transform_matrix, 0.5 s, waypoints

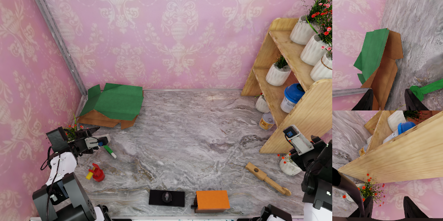R 212 -403 305, 83 -38 -42, 12 -60 79, 46. L 347 367 149, 79 -43 -44, -57 -22 -79, 47. Camera -117 69 891, 62 0 -78, 0 -100 0
right matrix: 0.550 0.122 0.826 0.212 0.701 -0.604 -0.378 -0.403 0.453 0.787 -0.418 0.305; gripper: 0.046
left matrix: -0.242 -0.569 0.785 0.347 -0.874 -0.224 -0.432 0.367 0.422 -0.791 -0.443 0.149; gripper: 0.047

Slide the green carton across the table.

right matrix: 0.550 0.123 0.826 0.212 0.701 -0.605 -0.377 -0.403 0.453 0.787 -0.419 0.305; gripper: 0.045
left matrix: -0.501 -0.378 0.779 0.402 -0.843 0.008 -0.538 0.348 0.197 -0.926 -0.323 0.133; gripper: 0.042
